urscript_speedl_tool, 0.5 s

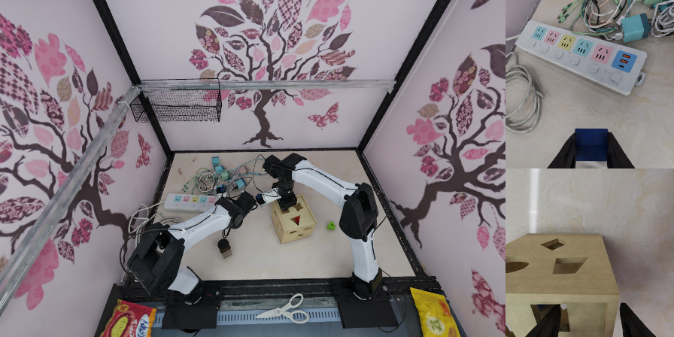R 117 746 442, 0 100 -1, -27 1 96, 56. L -149 767 405, -45 74 50, 88 27 39, 28. Camera 884, -1 76 65, 100 1 0

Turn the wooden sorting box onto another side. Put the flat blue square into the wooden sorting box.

speedl(in_tool([-0.052, 0.002, -0.063, -0.09, 0.07, 0.28]), a=5) # right
rq_move(101) # right
speedl(in_tool([0.006, 0.044, -0.038, -0.07, 0.10, 0.03]), a=5) # left
rq_move(255) # left
